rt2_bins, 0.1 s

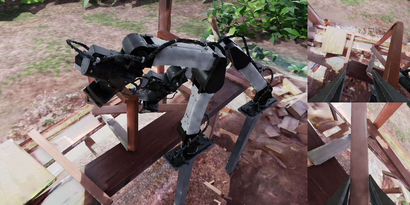R 269 291 72, 46 42 -79, 84 -51 22, 38. L 171 509 340, 63 30 -72, 43 -90 1, 60. Camera -363 667 814, 59 -42 -69, -58 -82 0

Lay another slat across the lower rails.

0 129 133 124 128 125 135 255 128 128 128 128 128 128 93
